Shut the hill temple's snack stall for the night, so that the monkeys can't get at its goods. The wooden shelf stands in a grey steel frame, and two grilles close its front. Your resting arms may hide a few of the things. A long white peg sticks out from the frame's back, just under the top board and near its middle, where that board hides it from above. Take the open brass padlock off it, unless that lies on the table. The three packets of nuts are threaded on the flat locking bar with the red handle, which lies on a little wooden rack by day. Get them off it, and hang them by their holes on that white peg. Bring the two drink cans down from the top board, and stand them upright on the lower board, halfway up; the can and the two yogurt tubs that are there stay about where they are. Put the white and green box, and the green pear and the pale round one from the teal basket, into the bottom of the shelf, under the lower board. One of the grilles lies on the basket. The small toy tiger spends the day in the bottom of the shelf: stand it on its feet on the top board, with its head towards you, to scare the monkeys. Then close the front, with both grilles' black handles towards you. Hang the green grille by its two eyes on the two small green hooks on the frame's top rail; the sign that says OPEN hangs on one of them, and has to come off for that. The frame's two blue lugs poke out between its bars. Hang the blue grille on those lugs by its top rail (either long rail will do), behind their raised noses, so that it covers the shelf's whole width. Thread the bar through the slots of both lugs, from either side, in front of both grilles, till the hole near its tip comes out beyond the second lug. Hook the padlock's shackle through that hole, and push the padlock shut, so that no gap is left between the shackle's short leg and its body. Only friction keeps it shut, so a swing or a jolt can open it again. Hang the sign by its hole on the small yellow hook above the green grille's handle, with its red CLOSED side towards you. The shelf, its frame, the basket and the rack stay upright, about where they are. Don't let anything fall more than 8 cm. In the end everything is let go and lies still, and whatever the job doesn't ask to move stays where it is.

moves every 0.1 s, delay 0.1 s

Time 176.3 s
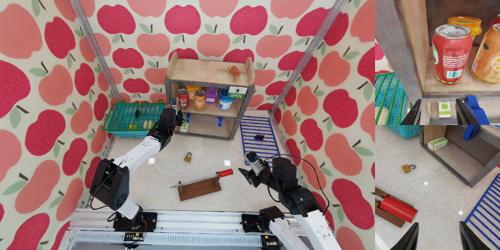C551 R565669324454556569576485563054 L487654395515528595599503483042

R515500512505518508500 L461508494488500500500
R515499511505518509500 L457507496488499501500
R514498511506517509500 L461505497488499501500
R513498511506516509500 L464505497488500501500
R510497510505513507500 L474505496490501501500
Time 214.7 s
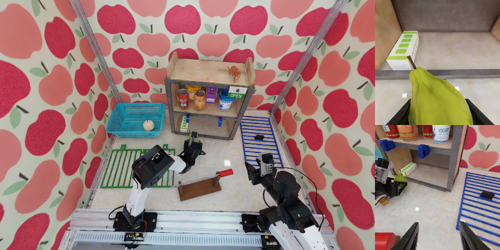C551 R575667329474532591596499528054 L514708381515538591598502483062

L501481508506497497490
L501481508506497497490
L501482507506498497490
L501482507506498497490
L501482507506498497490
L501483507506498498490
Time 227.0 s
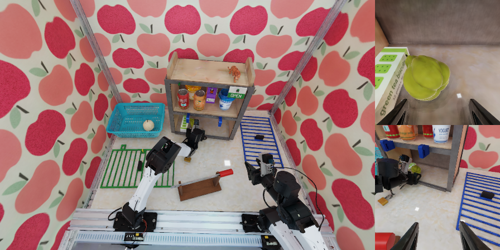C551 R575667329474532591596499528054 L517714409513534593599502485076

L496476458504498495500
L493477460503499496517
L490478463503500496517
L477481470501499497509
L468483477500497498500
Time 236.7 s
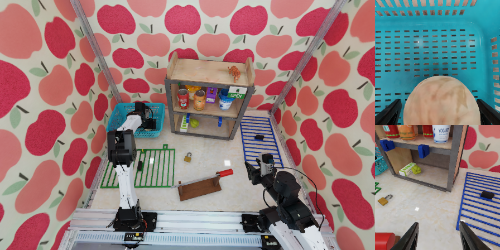C551 R575667329474532591596499528054 L435711412502588547600500496093

L501499502
L502499501
L502499501
L502499501
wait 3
L501499501501500500464
L500499501501500500464
L498489485497500500482
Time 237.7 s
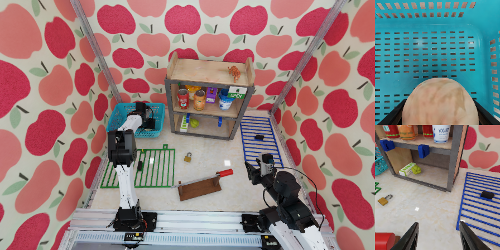C551 R575667329474532591596499528054 L436711413502588548600500496073

L496480469494499500487
L496466463495499499487
L496452461497499499487
L509440472502500496490
L518438478505501495490
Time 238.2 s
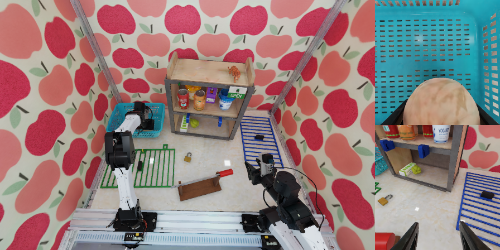C551 R575667329474532591596499528054 L436702405502589545600500496070

L525445483507500494490
L529451487509500493490
L533455489513499495490
L532456489516497497490
L533458487519496498490
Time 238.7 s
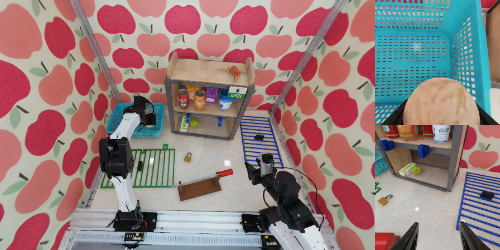C551 R575667329474532591596499528054 L445687402506584554600495496070

L533459487522495499490
L528463489522495499490
L527471487522496498490
L527477485522496498490
L529481480522497497490
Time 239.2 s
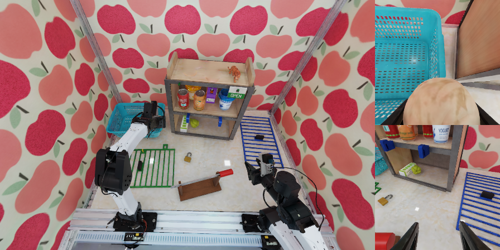C551 R575667329474532591596499528054 L461680395506572569600495496070

L520479488519497497490
L519479489521498496490
L521482487523499495490
L519487483521499495490
L526488483523502494490
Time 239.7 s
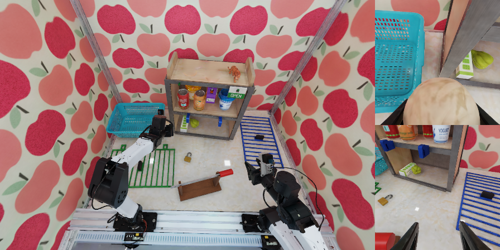C551 R575667329474532591596499528054 L472683387509560579600493494070

L527485486526503493490
L517482490522502493490
L518485492522504494490
L521486494523506495490
L526495492523509496490
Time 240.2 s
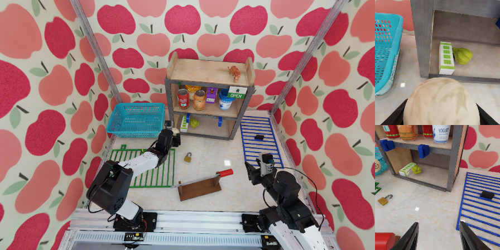C551 R575667329474532591596499528054 L483687380518544588598490485070

L533502492521512497490
L535501500521512498490
L536495506521512499490
L537495511519511500490
L536498513517509501490
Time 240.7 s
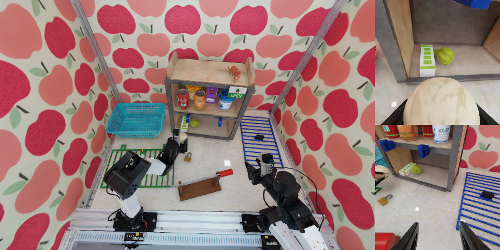C551 R575667329474532591596499528054 L497697379531529591595494470070

L535500516514505502490
L533503516511502503490
L521496511508500502490
L519501508504497503490
L520507507500495504490
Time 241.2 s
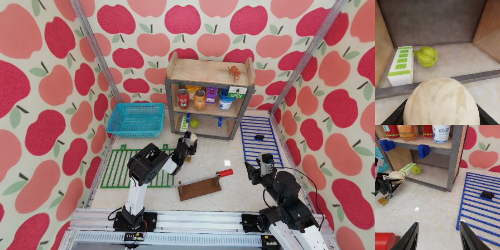C551 R575667329474532591596499528054 L509703383535523591593499464070

L519511506499495504490
L522512498496495505490
L519508494495493504490
L521503493496493503490
L519499494498494501490
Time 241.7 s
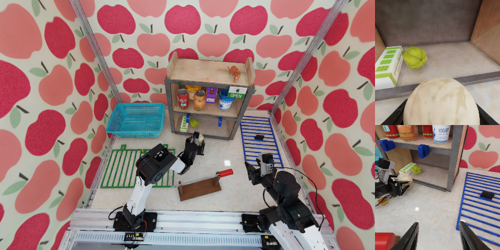C551 R575667329474532591596499528054 L522704383531525592595502468070

L511500495498495501490
L504501498498496501490
L502499499499497501490
L503498499
L505497498
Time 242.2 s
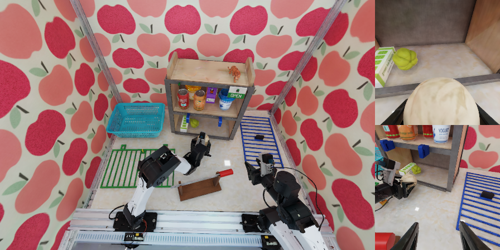C551 R575667329474532591596499528054 L527703381529526592595502470070

L506497498500498500490
L505497498
L504498499
hold
hold
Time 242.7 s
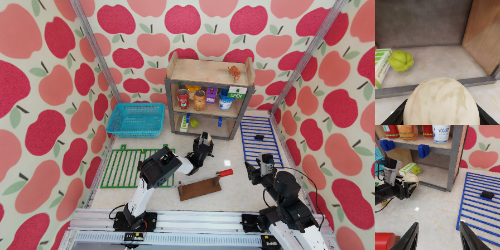C551 R575667329474532591596499528054 L531701380528525593596501471070

L497501500
L497501500
L498501500
hold
hold
